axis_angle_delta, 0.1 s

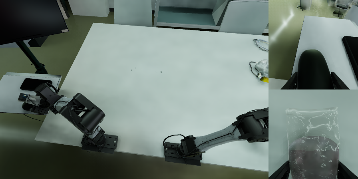R 134 -634 36, 27 -2 -96, 21 -97 8, 79. L 106 599 159, -1 91 -41, 98 8 17, 59. Camera -196 4 858, 55 8 -83, 13 -99 -1

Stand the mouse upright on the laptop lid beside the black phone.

right position: -0.7 -1.8 -1.6; rotation: -0.22 0.02 -0.98 2.6; gripper: 3.9
left position: 1.7 2.2 0.9; rotation: 0.61 -0.19 -0.77 10.8; gripper: 1.8
